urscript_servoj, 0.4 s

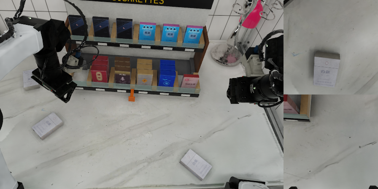R joints -8 63 66 -63 -3 -7, 264 -333 221, 50 -2 -87, -2 -100 1, 70. L joints -15 105 92 -78 -2 24, 332 222 142, -2 5 -100, -62 -78 -3, 77. Camera -120 3 742, 59 -7 -80, -5 -100 5
servoj([-0.1383, 1.1012, 1.1511, -1.0929, -0.0521, -0.1150]) # right
rq_move(62) # right
servoj([-0.2580, 1.8374, 1.6144, -1.3538, -0.0396, 0.4122]) # left
rq_move(42) # left

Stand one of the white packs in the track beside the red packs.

servoj([-0.2468, 1.9817, 1.5774, -1.4466, -0.1794, 0.5349]) # left
rq_move(38) # left
